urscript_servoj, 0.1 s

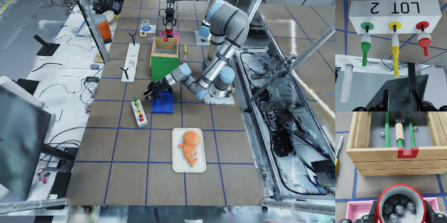R joints 61 -93 126 -106 -58 -122, 424 -293 140, 2 59 -81, 100 -4 0, 58. L joints -51 -102 -135 27 75 -171, 576 578 224, 81 32 -49, -37 93 0, 33. Camera 455 1131 1014, -2 -48 -87, -100 -1 3
servoj([1.0703, -1.6296, 2.2068, -1.8570, -1.0172, -2.1213]) # right
rq_move(80) # right
servoj([-0.8882, -1.7856, -2.3531, 0.4727, 1.3098, -2.9765]) # left
rq_move(157) # left

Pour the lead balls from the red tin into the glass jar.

servoj([1.0700, -1.6308, 2.2049, -1.8590, -1.0180, -2.1218]) # right
rq_move(200) # right
